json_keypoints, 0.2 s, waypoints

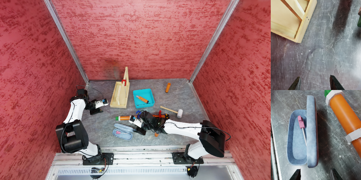R 182 51 93, 16 66 -74, 95 -31 -8, 43. L 320 321 134, 29 -38 -88, -94 -30 -18, 41. Camera -116 51 888, 64 0 -77, -1 -100 0
{"right": {"points": [163.2, -28.3, 181.7, 152.3, 60.4, 95.7, 212.0, 40.8, 90.9]}, "left": {"points": [284.9, 367.4, 238.8, 291.4, 312.1, 128.2, 348.9, 330.4, 139.4]}}

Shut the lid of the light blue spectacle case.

{"right": {"points": [159.4, -14.3, 167.0, 149.8, 72.7, 79.0, 210.5, 53.7, 76.6]}, "left": {"points": [285.1, 367.5, 238.9, 291.0, 312.0, 128.2, 349.3, 330.5, 139.4]}}
